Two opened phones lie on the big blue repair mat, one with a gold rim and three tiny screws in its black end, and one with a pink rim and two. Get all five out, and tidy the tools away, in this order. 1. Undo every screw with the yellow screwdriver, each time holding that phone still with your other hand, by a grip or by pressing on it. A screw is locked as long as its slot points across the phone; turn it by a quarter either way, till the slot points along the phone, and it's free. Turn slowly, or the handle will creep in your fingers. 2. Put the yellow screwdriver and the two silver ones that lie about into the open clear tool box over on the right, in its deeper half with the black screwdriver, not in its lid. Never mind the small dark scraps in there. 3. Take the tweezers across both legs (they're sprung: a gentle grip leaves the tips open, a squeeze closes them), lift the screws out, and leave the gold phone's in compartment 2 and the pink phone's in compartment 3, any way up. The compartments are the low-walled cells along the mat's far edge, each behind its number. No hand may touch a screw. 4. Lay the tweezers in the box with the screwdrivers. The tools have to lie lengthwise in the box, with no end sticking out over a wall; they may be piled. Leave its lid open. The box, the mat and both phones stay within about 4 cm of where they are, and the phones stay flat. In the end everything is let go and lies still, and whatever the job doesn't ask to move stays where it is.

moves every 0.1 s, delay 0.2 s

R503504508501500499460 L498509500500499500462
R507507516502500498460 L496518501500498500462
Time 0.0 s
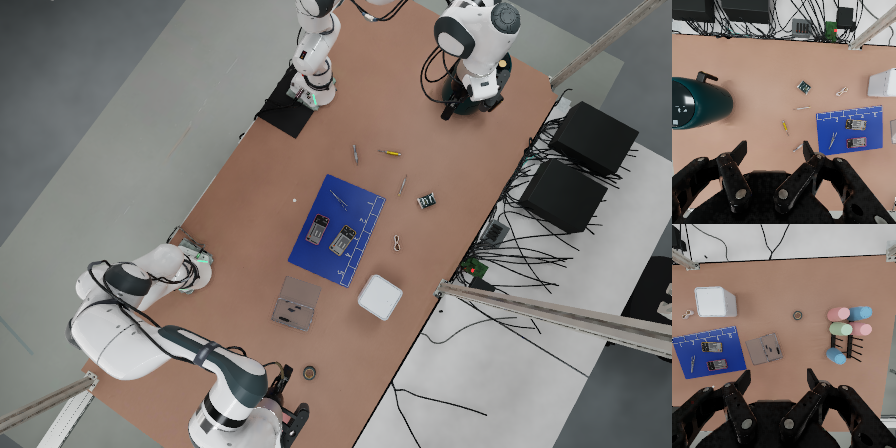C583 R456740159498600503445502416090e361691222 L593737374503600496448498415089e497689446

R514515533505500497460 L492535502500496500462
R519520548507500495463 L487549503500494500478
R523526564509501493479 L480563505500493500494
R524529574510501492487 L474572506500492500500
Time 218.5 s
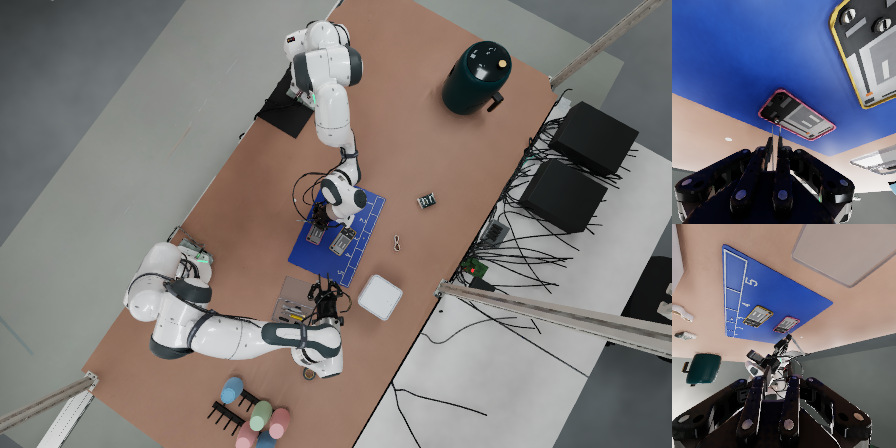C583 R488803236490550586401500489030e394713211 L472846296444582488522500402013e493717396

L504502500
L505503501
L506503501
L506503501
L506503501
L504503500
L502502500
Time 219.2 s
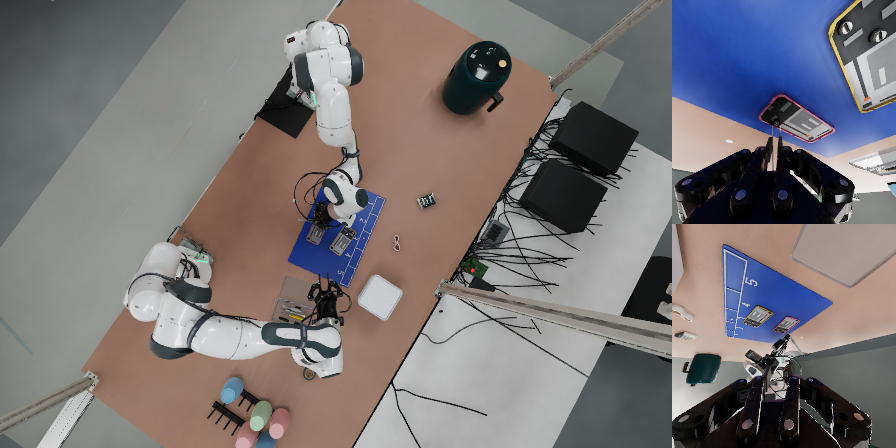C583 R488803236490550586401500489030e394713211 L473846297445582488522500402013e494717396

L500502500
L500502500
L500502500
L500502500
L500502499
L500502499
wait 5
L500502499500500500493
L500502499500500500493
L500502499500500500493
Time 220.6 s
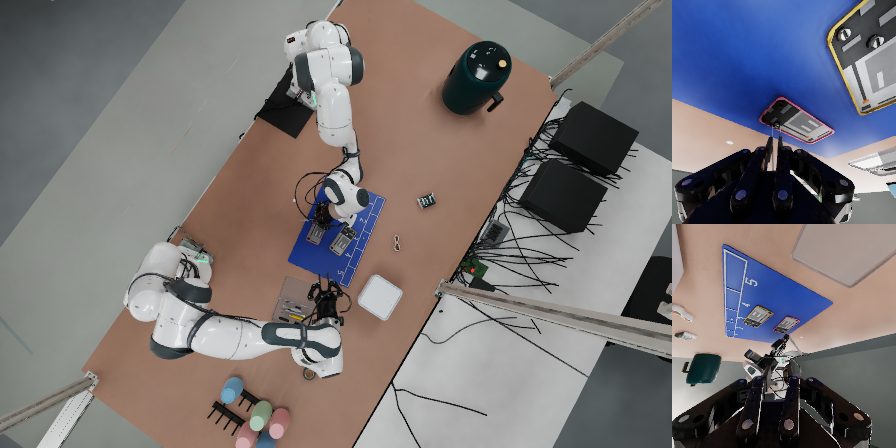C583 R488803236490550586401500489030e394713211 L474847297445582488522500402013e494717396

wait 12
L500500501
L500499502
L500498502501500500500
L500496503
L500494503
L500491503
L500487502
L500483502
L500477501
L499472500
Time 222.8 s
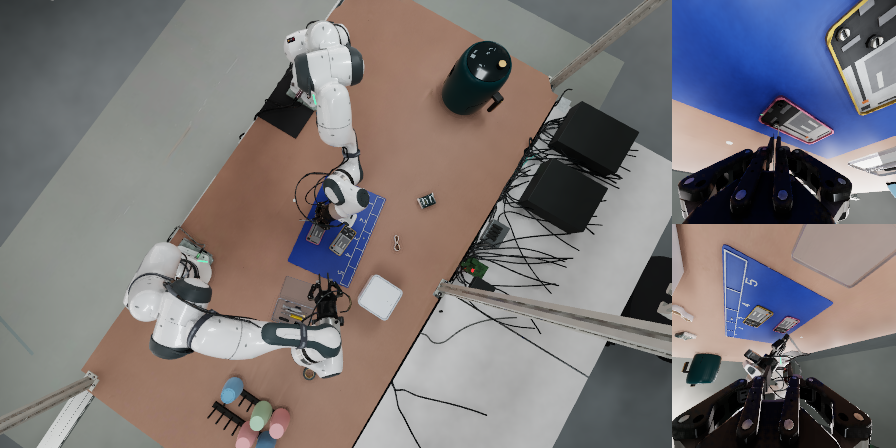C583 R488803236490550586401500489030e394713211 L474847297445582488522500402008e494717396

L499473502
L499477504
L499482506
L499485507
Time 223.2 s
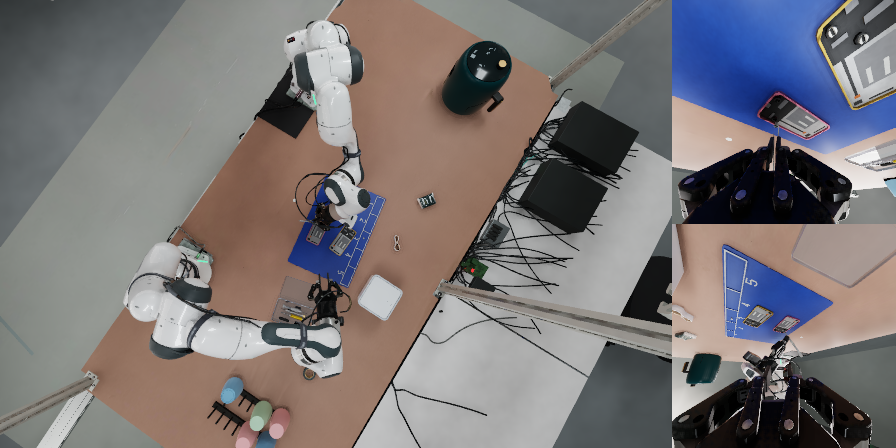C583 R488803236490550586401500489030e394713211 L475844295444582487521499402008e494716396

L499487507
L499488507
L500491507
L501495508
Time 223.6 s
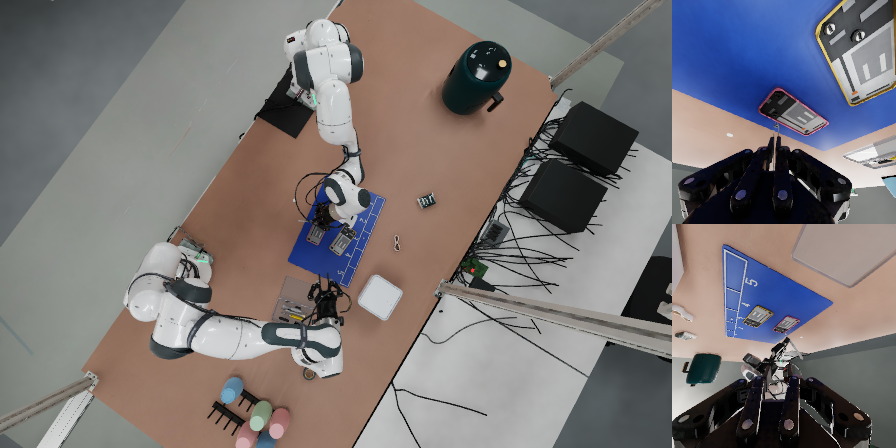C583 R488803236490550586401500489030e394713211 L474841295443581487522500402008e494715397

L501498508
L501498508
L501498507
L501497506
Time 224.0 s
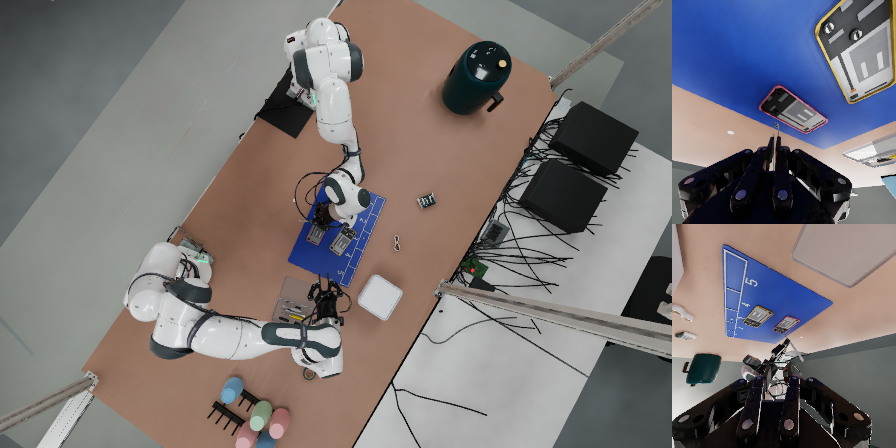C583 R488803236490550586401500489030e394713211 L474840295444582487522500403008e494715398

L501497505
L501498505
L501498505
L501498505
L501498504
L501497504
L500497504
L500498503
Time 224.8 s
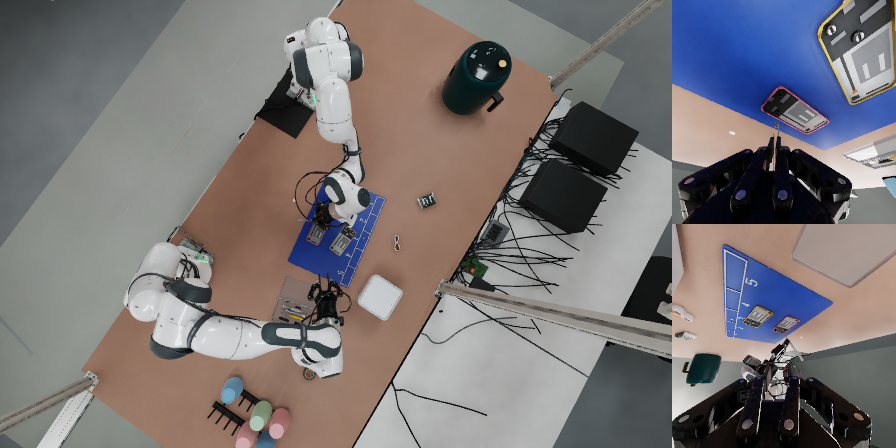C583 R488803236490550586401500489030e394713211 L474840296444582488522501402008e494714398

L500498503
L500499503
L500499503
L500499503
L500499503
L500499502
L500498502
L500498501
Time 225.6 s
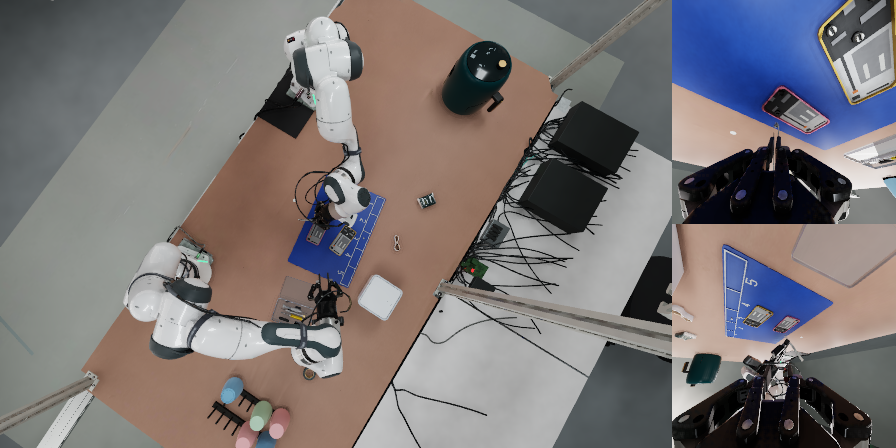C583 R488803236490550586401500489030e394713211 L474840296444582488522501402008e494714398

hold
hold
hold
hold
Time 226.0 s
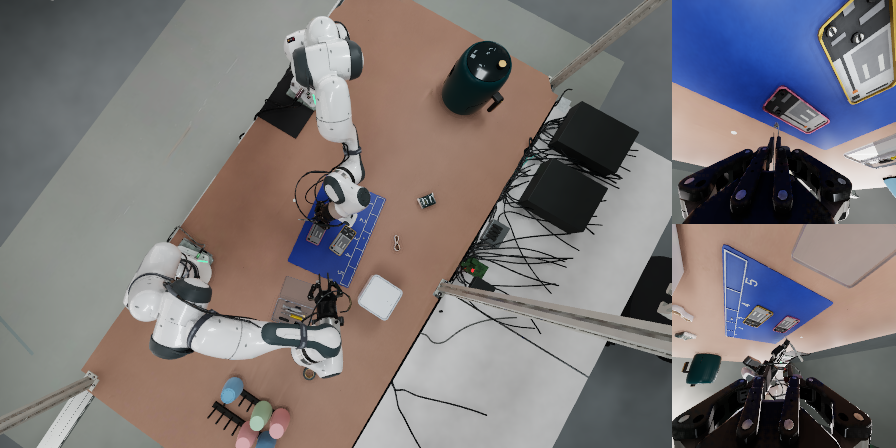C583 R488803236490550586401500489030e394713211 L474840296444582488522501402008e494713399

L506498497500497499500
L513496494500494498500
L526494487501487497500
L537492480501482496500
L549494472501476495500
L556496466500472495500
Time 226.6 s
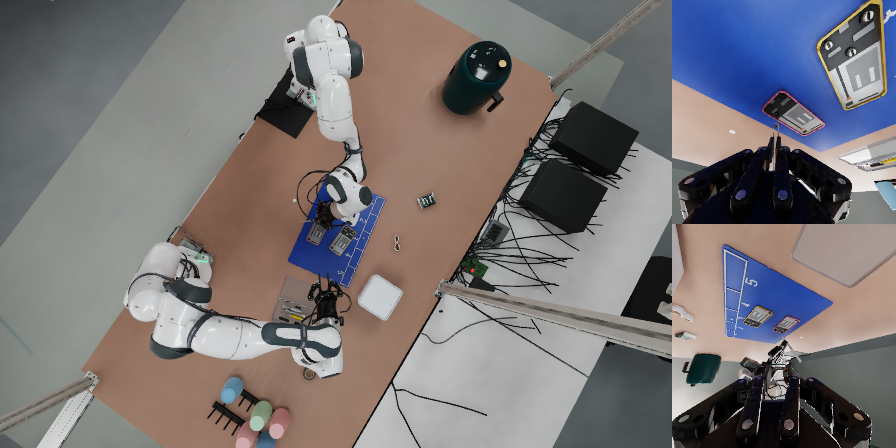C583 R488803236490550586401500489030e394713211 L478838295446583486529503404008e494713399

L559499461499470495500
L560502458499469497500
L559505456497468499500
L560508453496468500500
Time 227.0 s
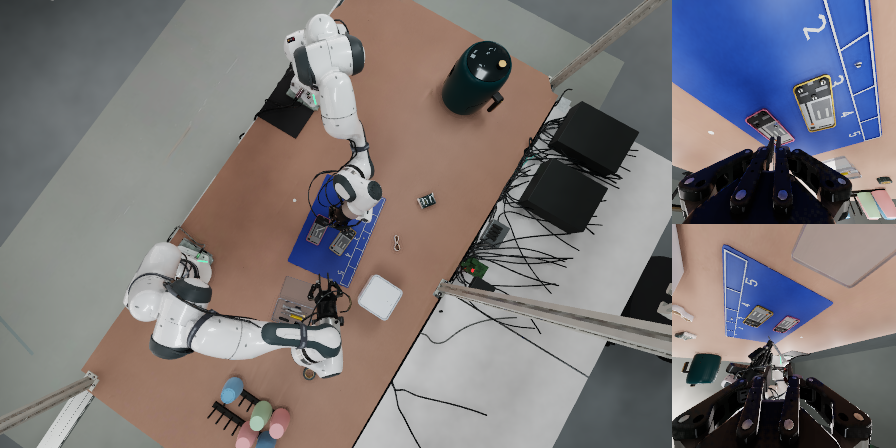C583 R488803236490550586401500489030e394713211 L495836289457587475554502416008e495713400

L561512452495468501500
L561514451495468502500
L556518454494470503500
L550521458494473503500
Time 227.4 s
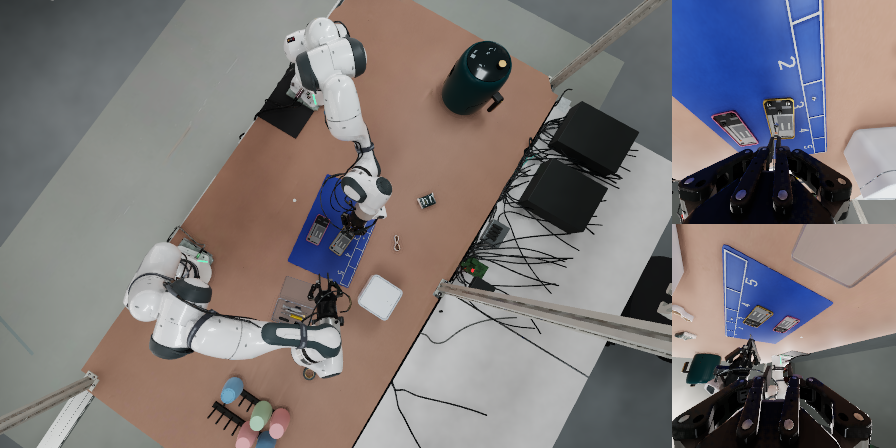C583 R488803236490550586401500489030e394713211 L513835279468587461578500437008e496715398

L535527468494479503500
L522530476495483503500
L512527482496488502500
L507522485496492501500
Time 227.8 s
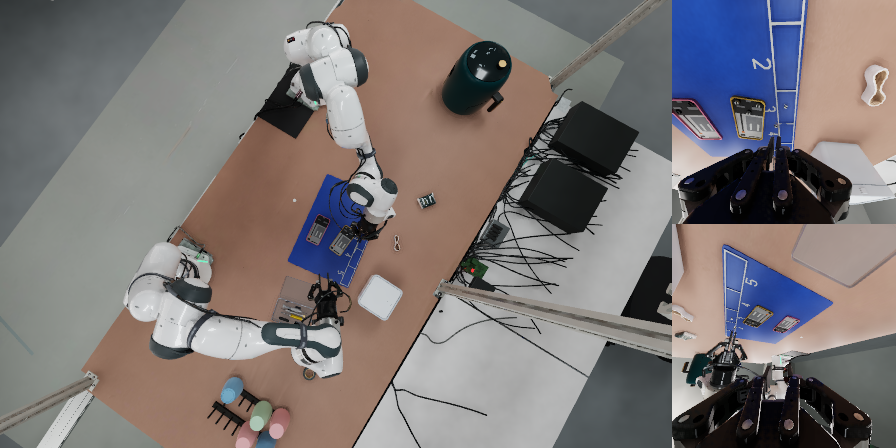C583 R488803236490550586401500489030e394713211 L526839272478584451591500458008e498721393

L506516486496495501500
L506513487497497501500
L507512488497498501500
L508512489497498501500
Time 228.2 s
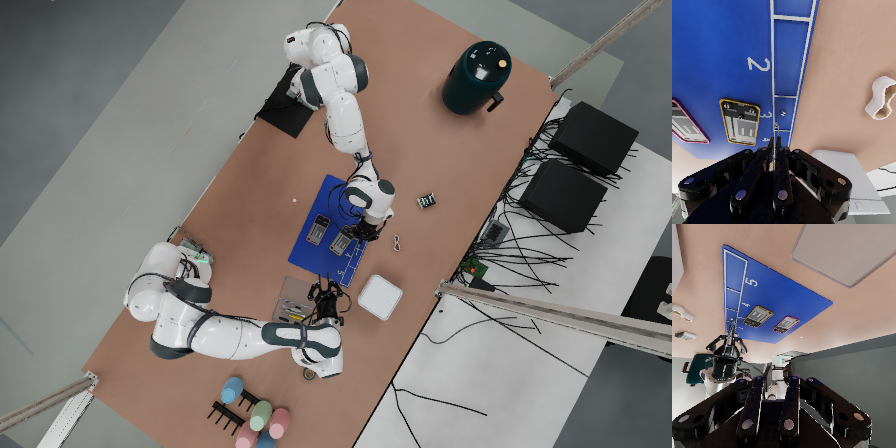C583 R488803236490550586401500489030e394713211 L527844270480584449593501464008e498724391

L507513489497498501500
L506513489497498501500
L506511489497498501500
L506510489496498500500
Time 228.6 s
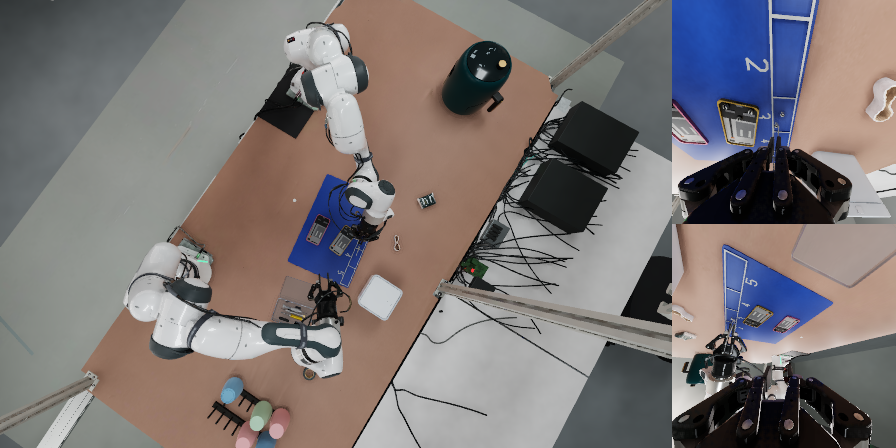C583 R488803236490550586401500489030e394713211 L527845270480584450593501464008e499725391

L506509489496498500500
L506509489496498500500
L506509490497498500500
L506509490497499500500
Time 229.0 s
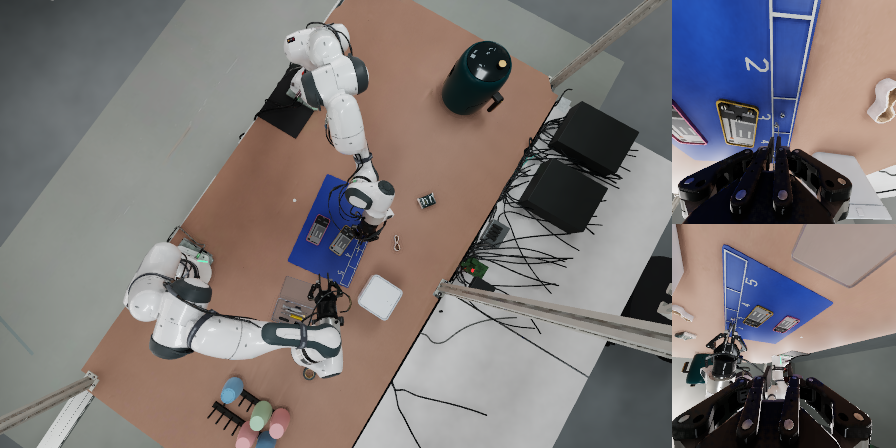C583 R488803236490550586401500489030e394713211 L527845270480584449594501465008e499726390

L507509490497499500500
L507509490497499500500
L507509490497499500500
L507509490497499500500
L506509490497499500500
L506508491497499500500
L504507493
L503503495
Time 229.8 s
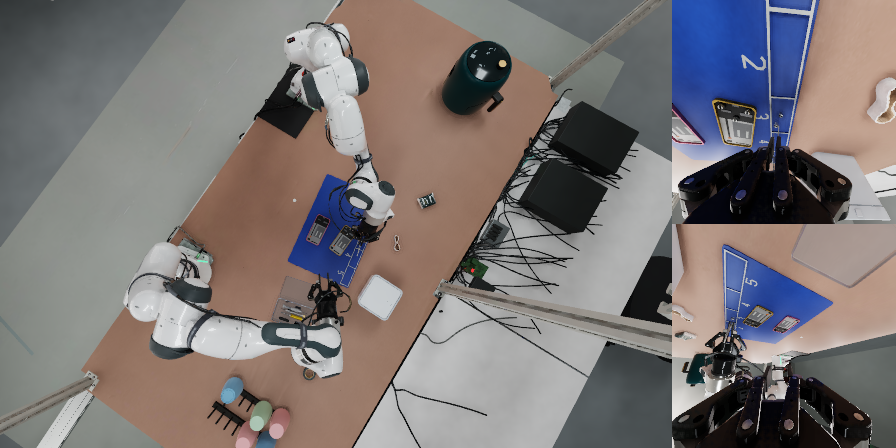C583 R488803236490550586401500489030e394713211 L528846269480583448594501466008e499727390

L501501496
L501500496
L501501497
L501501497
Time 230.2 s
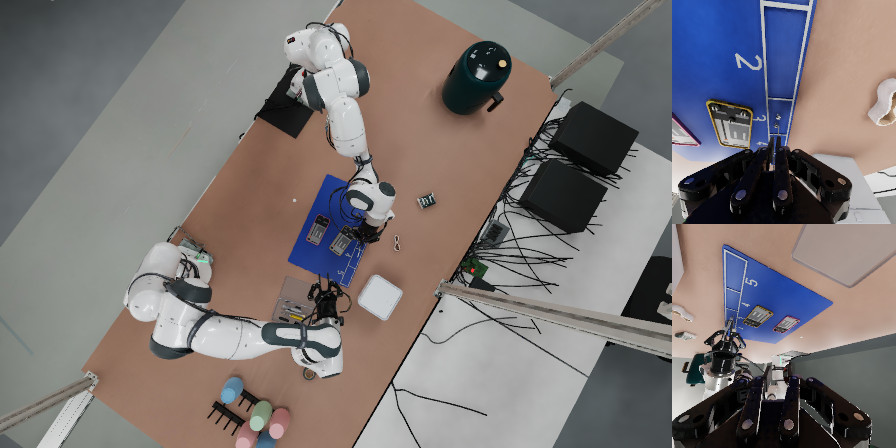C583 R488803236490550586401500489030e394713211 L528847268480583448594501466008e500728389

L501501497
L501501497
L501501497
L501501497
L501501498
L501502499
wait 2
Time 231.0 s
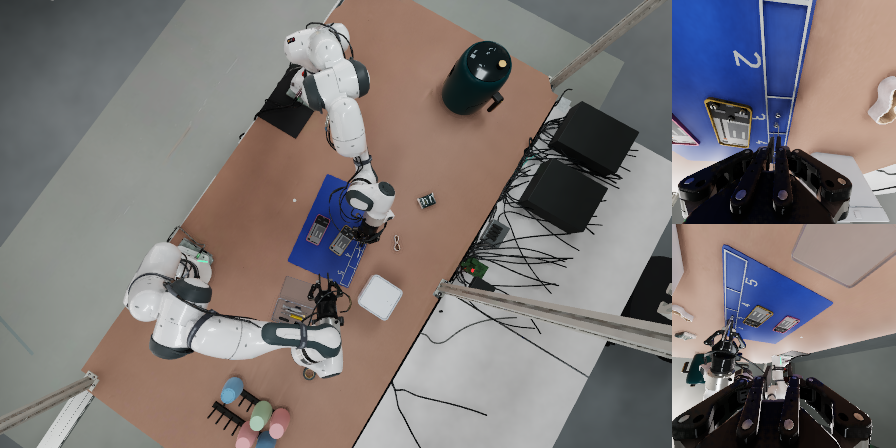C583 R488803236490550586401500489030e394713211 L528847268481583447594500466008e500728389

hold
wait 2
L500500499500500500505
L500500500500500500505
L500500500500500500505
